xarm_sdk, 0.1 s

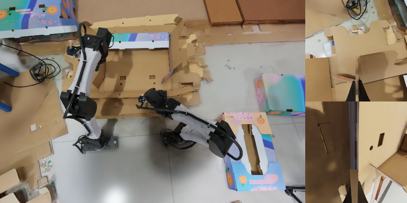R 230 -129 131, 71 -9 -70, 70 -3 71, 3. L 361 230 269, 25 55 -80, 96 -22 15, 3. Camera -151 -29 1017, 36 -6 -93, -8 -100 3
right.set_servo_cartesian([230.4, -129.3, 131.3, 134.5, 2.2, 85.3])
right.set_gripper_position(29)
left.set_servo_cartesian([361.0, 230.3, 269.0, 169.1, -35.6, 83.6])
left.set_gripper_position(25)

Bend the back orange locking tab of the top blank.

right.set_servo_cartesian([230.4, -130.6, 131.7, 134.4, 2.1, 84.3])
right.set_gripper_position(0)
left.set_servo_cartesian([366.5, 229.8, 278.2, 166.7, -37.2, 85.6])
left.set_gripper_position(164)
